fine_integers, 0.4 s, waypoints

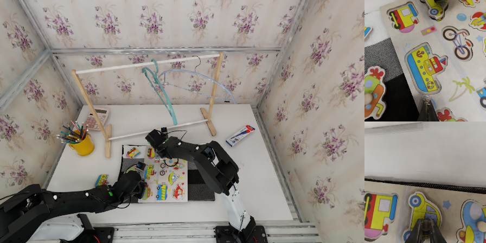R 378 9 37, 52 5 -85, 11 -99 1, 12. L 223 112 26, 63 -29 -72, -42 -91 0, 0. Camera -134 -65 875, 65 -1 -76, -1 -100 1
37817,931,3695,-30022,-1638,-8460,1175,22339,11171,2624,27073,-6007,10858,0

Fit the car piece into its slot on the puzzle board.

37589,797,3197,-30217,-1832,-8212,0,21700,11539,1960,27361,-6238,10365,0
